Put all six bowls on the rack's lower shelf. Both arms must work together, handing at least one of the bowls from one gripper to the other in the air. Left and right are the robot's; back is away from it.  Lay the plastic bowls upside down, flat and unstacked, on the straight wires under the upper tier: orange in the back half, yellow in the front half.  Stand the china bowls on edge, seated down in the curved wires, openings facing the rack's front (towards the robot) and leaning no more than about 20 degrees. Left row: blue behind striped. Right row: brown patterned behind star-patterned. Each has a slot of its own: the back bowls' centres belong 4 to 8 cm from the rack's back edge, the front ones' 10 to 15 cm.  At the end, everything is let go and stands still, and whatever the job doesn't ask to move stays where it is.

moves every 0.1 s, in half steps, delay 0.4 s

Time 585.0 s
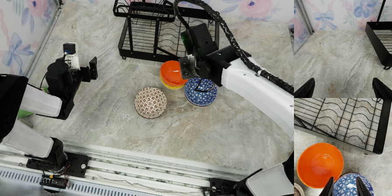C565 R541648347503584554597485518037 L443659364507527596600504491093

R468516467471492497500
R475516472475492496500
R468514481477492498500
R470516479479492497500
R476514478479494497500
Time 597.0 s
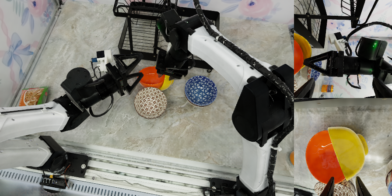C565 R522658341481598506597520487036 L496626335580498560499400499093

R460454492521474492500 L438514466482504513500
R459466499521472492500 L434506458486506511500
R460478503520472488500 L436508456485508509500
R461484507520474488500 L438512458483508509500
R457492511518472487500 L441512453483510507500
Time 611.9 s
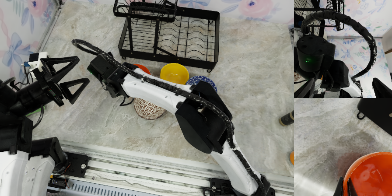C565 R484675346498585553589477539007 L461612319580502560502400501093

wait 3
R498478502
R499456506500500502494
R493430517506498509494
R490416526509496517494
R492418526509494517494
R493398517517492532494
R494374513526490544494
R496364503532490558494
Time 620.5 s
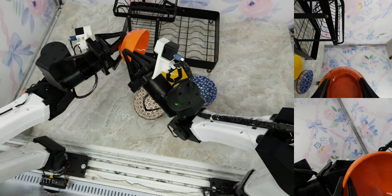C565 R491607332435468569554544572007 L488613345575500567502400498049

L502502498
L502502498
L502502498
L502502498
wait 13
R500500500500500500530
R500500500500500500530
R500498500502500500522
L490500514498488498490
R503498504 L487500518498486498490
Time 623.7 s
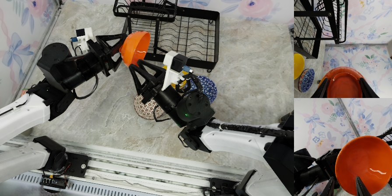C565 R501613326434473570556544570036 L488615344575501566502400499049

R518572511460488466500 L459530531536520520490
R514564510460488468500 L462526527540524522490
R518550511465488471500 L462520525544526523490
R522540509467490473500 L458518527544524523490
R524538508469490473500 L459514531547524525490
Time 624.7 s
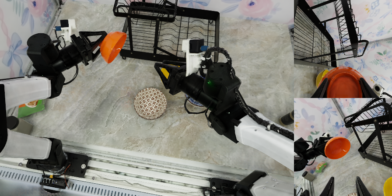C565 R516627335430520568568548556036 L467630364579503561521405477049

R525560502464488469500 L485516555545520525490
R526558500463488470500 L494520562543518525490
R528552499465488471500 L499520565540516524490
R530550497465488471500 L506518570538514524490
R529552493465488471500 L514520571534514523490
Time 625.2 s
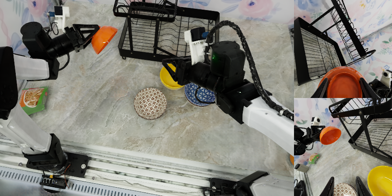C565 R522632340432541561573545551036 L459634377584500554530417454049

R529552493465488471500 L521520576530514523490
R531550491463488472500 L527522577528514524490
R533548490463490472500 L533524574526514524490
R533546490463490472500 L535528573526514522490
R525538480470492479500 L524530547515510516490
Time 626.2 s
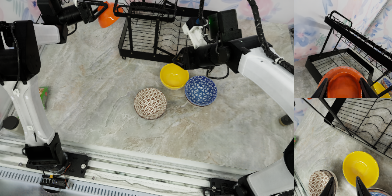C565 R533645348446575538582538542036 L464636408589502545540453421049

R532538474467494475500 L525534553513510518490
R534536486467494473500 L527530566517510519490
R532534483470496477500 L524532549513510516490
R535540476463494474500 L518534521502508510490
R535538478461494472500 L511536502495506507490
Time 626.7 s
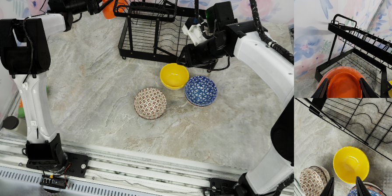C565 R537649352455585527586533540036 L468635422591503542541471413049

R534538482461492472500 L505530495492504503490
R529532467466494477500 L505524495496504503490
R527530457466494479500 L505520495
R525522457470494481500 L506520497
R521522468472496480500 L506518497
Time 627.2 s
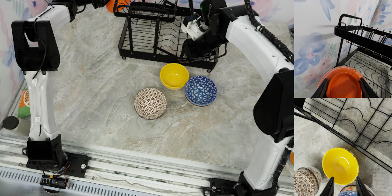C565 R541654358465592516588526538036 L470637429592506540540479411049

R519526466470496481500 L506514497
R518526464470496481500 L505506495
R520524464471494483500 L503496495
R520520460471496485500 L502492498
R517514459473496486500 L500492498
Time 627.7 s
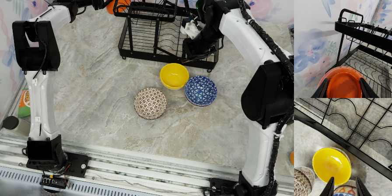C565 R543658359474596507590522537036 L471640429592508539540478411049

R513510455478496489500 L500492498
R513506455480496491500 L500496500
R511504458481496493500 L498496500
R509504458481496493500 L498496500
R510504460483496493500 L498496500
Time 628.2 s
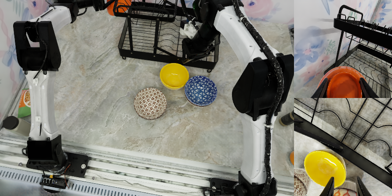C565 R545661360479598502591519536036 L471640428592508538539478410049

R508504464485498494500
R505506471487498496500 L498496500
R503504479489498498500 L498496500
R501504484493498497500 L498496500
R499504492
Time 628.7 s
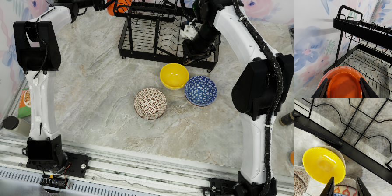C565 R546661358480598498591519537036 L471640428592508538539478410049

R498502498
hold
hold
hold
hold
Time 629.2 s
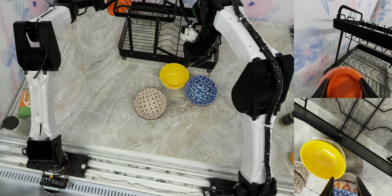C565 R546661355482598494591519537036 L471640428592508538539478410049

hold
R498526498500502502500 L524498498499500496490
R496550499 L548500498499500492490
R494558499 L572504496496500488490
R488540514509502505500 L590516495493500485490
R484522523513502506500 L579526497491498485490
R482514523513502506500 L559534502490494488490
R485504519511502506486 L538544508488492490490
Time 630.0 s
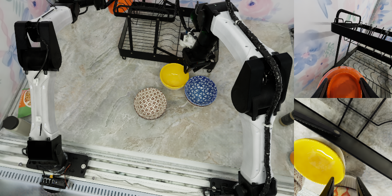C565 R547670351484598488591520536036 L476637428593505537537480409049

R490498514509504505486 L526546512488492492490
R492492512507504505470 L519554515491492493490
R493488509507504505478 L518560513491492493490
R493486509507504503493 L512576514492492499490
R499486506504502501495 L509584515495494505490
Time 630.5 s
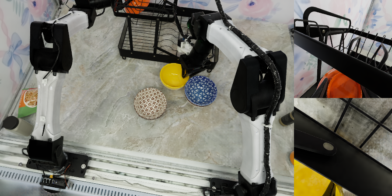C565 R546676353483598491591519537023 L490637425594498534532477408049

R499486506504502501495 L508580513498494514490
R499488504504502501495 L512570512502494524490
R495468505 L516554510502494526490
R492448503505502503495 L517544507502494526490
R478422504510504511495 L515538504502494522490
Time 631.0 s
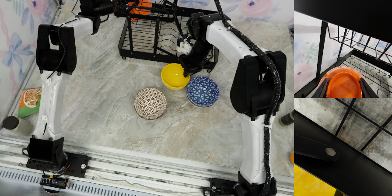C565 R545676353482598491591520537006 L492648427594499535534474409049

R466398502513506516495 L511532502501496518490
R461398498513506518495 L507518503500496514490
R465400498521508527495 L507512505502496514490
R475410496526510532495 L509510505502496514490
R483428493534510535495 L511508502502496514490
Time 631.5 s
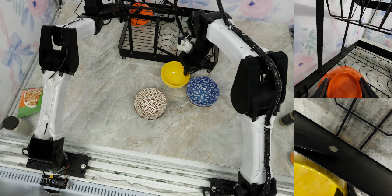C565 R544672354481598494592520535006 L494655427592511537538480410049

R482436503545508537495 L512510502502498514490
R476444514553506538495 L512510500502498514490
R470446525557504537495 L511508502503498516490
R461444531563502536495 L508508501502498512490
R455440534565500536495 L506504501499496508490
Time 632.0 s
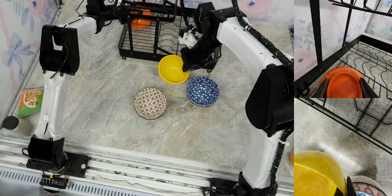C565 R541659347468595507590528533006 L495658427591517538540484410049

R453434532567498536495 L504504499499498506490
R447428533569496535495
R444424530571496535495 L502502500499496504515
R446420529571496535495 L502502500497496505515
R448414529571496535495 L502502500496496503514
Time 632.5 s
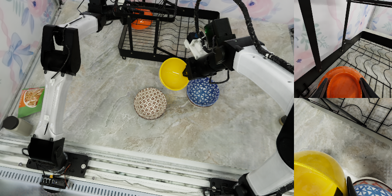C565 R539657344456584532587532538006 L496659427590520538541488409049

R448408529573498535495
R450404527575498536495 L478490504500500500507
R451400524575498536495 L454488506500500500507
R460398527572500533495 L431474499495502497500
R464394528570502531495 L413460490491502493500
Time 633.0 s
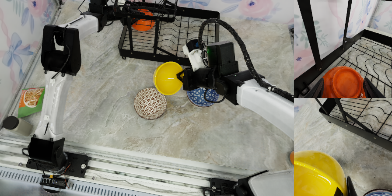C565 R532655341445564553582531548006 L496660428589522539542488410063

R470394527566504530495 L406450485488502490500
R471394521566504530495 L420450461482506487500
R472400517564504530495 L439458437473508482500
R476410514559504527495 L460474428468510481500
R478416512557504527495 L470480418464510480500
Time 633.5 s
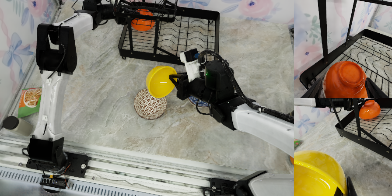C565 R525651339437540566577527558006 L486657428589523540544484411069

R477416510560504529495 L474482415462510478500
R481416507555504527495 L477484423468508481500
R488420510544504523495 L479480422468506479500
R496422511537506518495 L481478420468506479500
R500430512531506515495 L482482426470506481500
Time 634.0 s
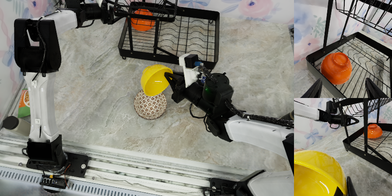C565 R520646338433517573575520564006 L478651415591523534540464416069

R500446510524504512495 L482480426470506479500
R500456510518504511495 L481480420468506477500
R499462508516504510495 L482484426468506479500
R499464508515502508495 L485480423468506479522
R499468506513502508495 L490478418466506479522
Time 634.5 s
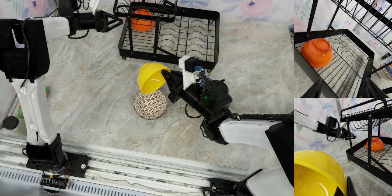C565 R519640339433504574574517566006 L475649401594521528535445424069

R499472506511500506495 L491484424468506481512
R499478504507500505495 L499480423466506479500
R499484504 L505478422464506480500
R498490502 L508482428466506481500
L516476426466506481500
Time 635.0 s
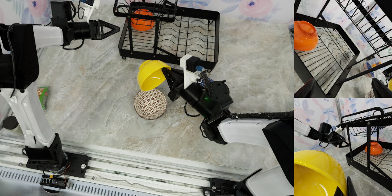C565 R519638339434498575574515566006 L474646385596517524529427438091

L522476425464506480500
L524480427464508482500
L530476426464508482500
L530472426464508482500
L527478429465506484500
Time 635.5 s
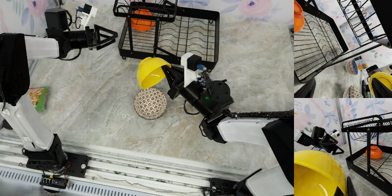C565 R518635340434496575574515566006 L475642371597513522522414454091

L531476432465506484500
L532476438465504484500
L533478440465504484500
L520486462474502488500
L516488473478500491500
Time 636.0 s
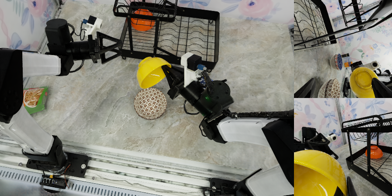C565 R518635340434496575574515566006 L481637357598508516512405473091

L514490477481498493500
L518494473481500493500
L516498475483500493500
L512502484483500495500
L510502486485498496500
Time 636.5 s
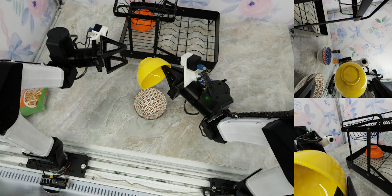C565 R518636340434496575574515566006 L487633348599503513505401487091

L508500487487498496500
L508502485489500496500
L508504487487500496500
L507506491489500498500
L503506493491498497500
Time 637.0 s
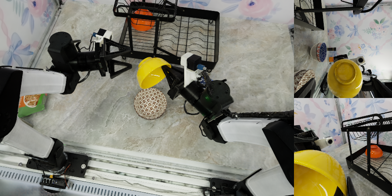C565 R518636340434496575574515566006 L490631343599501512502400495091

L500508498
L498510498
L500510500
L500512500
L500510500
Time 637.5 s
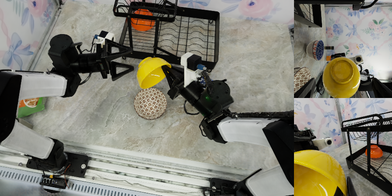C565 R518636340434496575574515566006 L491631342599500512500400499091

L500510500
L500510502
L500510502
L500508502
L500504500
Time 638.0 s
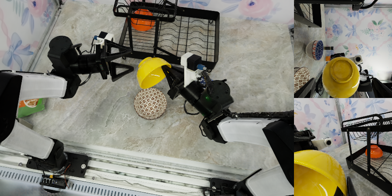C565 R518636340434496575574515566006 L491631341599499512499400499091

hold
hold
hold
L517498505510490500500
L532494509518480501500
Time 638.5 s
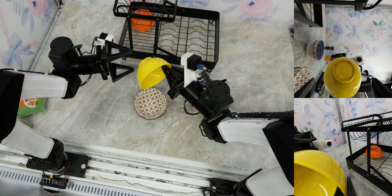C565 R518636340434496575574515566006 L491632341599500512500400501091

L543492503516482501500
L538490500514486500500
L521486503512490500500
L517486505510492500500
L517486505510494498500
L517484503508496499500
L516484501508498499500
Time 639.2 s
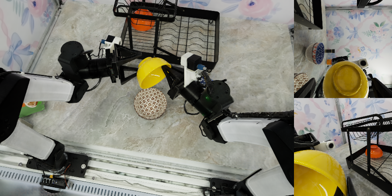C565 R518636340434496575574515566006 L499633340598500517501400498091

L514484502508500499500
L516484499508504499500
L516484499508506499500
L516484501508506499500
L512484502508504499481
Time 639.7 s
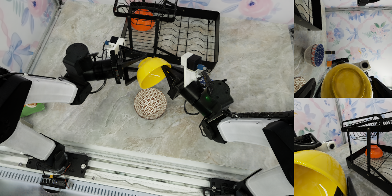C565 R518636340434496575574515566006 L502633339598500519501400497091

L509484503508502499481
L505484505508502499489
L505488503506502499500
L504488501506502499500
L504488501506502499500
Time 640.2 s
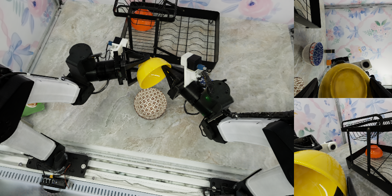C565 R518636340434497575574515566006 L504633339598500517501400496073

L505488503506502499460
L502490502504502499460
L503496493502506500460
L503498491500504500460
L503498493500504500460
L503500493500504500460
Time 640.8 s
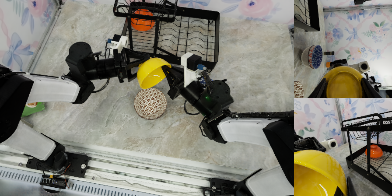C565 R519636340434496575574515566006 L504631340598499519500400494052

L503500493
L503500493
L503500493
L501500494
L501500494
L501500494
L503500493
L501500494
R500502500500500500531 L501500494
R500502500500500500531 L501500494
R500504500500500498522
R500508500 L494498513502492500490
R500510500 L493498517502490500490
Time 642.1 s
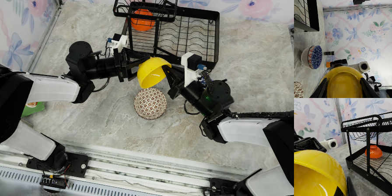C565 R519635340434496575574515566014 L504631339598499517500400494052

R500510500 L493498517502490500490
R515510483 L494498515500492500490
R531512466 L496498513500494500490
R555520452493498493500 L496498511
R570526446490494488500 L495498509
R562528459488492486500 L497498507
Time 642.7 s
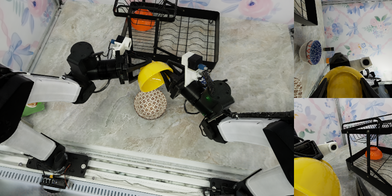C565 R519634340434494575574515566036 L505631337599499513500400494052

R553542475480484475500 L484500513509498503490
R547562490470476466500 L469502521517498503490
R547576500461472460500 L449504535528498508490
R543572505459470460500 L439506538536502510490
R521568492464472467500 L455508524532506509490
